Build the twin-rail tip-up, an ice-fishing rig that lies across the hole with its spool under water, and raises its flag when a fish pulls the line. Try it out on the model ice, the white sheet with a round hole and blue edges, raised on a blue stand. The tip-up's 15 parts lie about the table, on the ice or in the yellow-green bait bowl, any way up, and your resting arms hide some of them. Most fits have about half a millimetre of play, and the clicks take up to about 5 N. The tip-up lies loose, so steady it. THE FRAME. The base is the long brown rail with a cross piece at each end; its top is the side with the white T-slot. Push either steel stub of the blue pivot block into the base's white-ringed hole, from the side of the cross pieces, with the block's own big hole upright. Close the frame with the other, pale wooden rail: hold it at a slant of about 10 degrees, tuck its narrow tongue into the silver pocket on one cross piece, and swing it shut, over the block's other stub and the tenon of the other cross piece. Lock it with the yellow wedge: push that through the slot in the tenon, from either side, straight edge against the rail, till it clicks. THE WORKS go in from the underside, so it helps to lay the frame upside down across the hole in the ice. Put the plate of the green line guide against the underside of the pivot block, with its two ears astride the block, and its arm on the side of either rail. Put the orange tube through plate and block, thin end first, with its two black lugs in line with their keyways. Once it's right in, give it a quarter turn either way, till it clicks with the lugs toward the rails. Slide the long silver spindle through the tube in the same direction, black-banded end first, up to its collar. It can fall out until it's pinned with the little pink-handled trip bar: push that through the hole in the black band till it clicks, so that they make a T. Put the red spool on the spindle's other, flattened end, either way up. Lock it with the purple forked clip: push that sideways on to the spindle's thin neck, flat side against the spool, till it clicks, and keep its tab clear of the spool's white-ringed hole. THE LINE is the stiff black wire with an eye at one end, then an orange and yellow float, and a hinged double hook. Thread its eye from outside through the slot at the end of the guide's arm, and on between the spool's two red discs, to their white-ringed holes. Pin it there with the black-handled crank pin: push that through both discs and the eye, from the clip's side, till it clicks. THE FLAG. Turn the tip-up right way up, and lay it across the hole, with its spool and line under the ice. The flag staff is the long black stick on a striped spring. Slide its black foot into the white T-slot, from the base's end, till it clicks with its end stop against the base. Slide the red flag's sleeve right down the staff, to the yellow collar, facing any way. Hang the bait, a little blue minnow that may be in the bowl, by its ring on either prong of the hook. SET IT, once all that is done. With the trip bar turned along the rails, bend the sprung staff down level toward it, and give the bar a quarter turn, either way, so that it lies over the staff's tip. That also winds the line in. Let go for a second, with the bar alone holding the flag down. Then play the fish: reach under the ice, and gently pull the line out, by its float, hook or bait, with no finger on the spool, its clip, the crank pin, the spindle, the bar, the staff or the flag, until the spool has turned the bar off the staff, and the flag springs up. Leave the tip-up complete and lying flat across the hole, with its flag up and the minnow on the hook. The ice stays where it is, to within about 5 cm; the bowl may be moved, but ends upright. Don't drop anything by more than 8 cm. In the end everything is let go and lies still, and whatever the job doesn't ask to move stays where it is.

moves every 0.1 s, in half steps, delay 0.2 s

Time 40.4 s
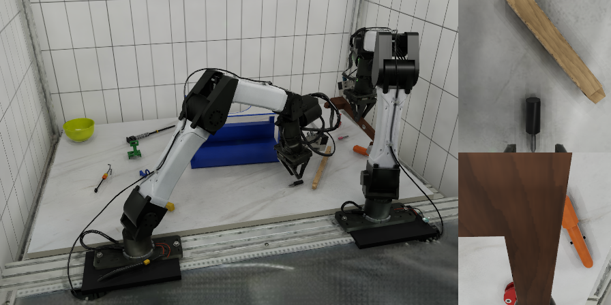C529 R601635549500600499593500536012 L549660509521597510546499411023

L498468508
L499472506
L499472506
L498472508
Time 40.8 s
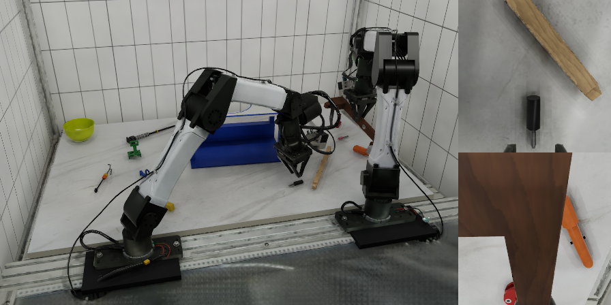C529 R601635549500600499593500536012 L549659509521597510546499411023

L499472506
L499472506
L498472508
L499472506
L498472508
L499472506
L498472508
L499472506
L499472506
L498472508
L500458518506504493500
L502442529508512490500
L502420546514520483500
L501404558517526477500
L498390563522532474500
L500376566527538473500
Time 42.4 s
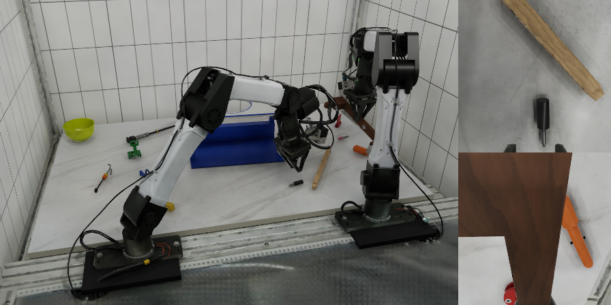C529 R601635549500600499593500536012 L549654514527596511540500408023

L497370561532542474500
L495370558534544475500
L489372551536544477500
L485372550538544478500
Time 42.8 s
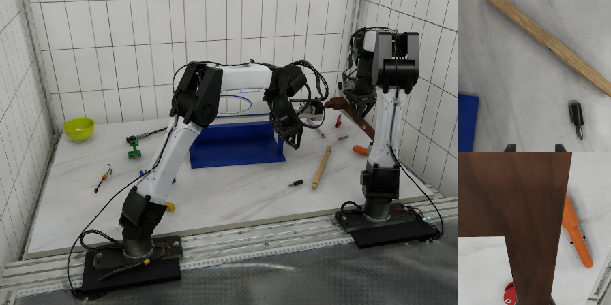C529 R601635549500600499593500536012 L548641524539591516527506404023

L474372552541542481500
L466372552543540481500
L457386554540532484500
L449402552537524490500
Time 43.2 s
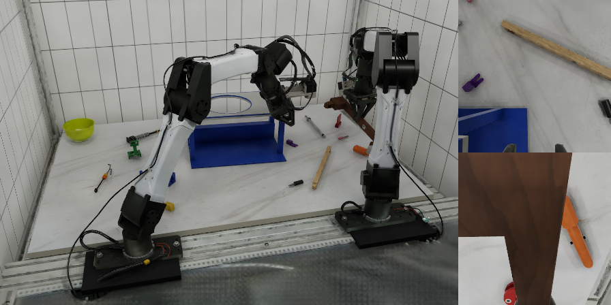C529 R601635549500600499593500536012 L544624535552582523508523403023

L448416550533518491500
L464436531524514493500
L460444530522508495500
L453444537521504497500
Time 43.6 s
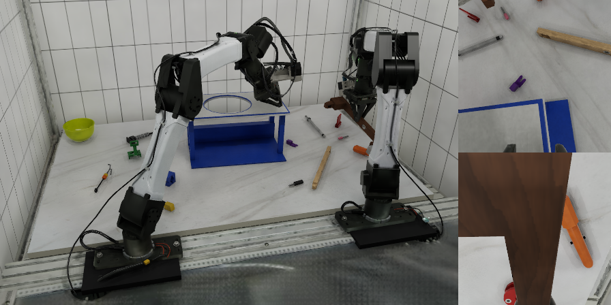C529 R601635549500600499593500536012 L536616544556577530501536407023

L440440546524502495500
L452442539520500494500
L449444538519500496500
L449442538521500497500
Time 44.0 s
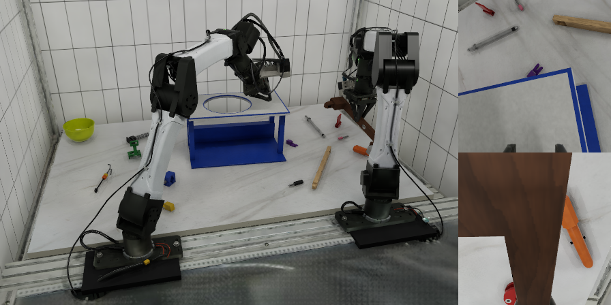C529 R601635549500600499593500536012 L527614551555576535501541409023

L437444541521500499500
L450456532517500498500
L444456532517498498500
L444458530516500500500
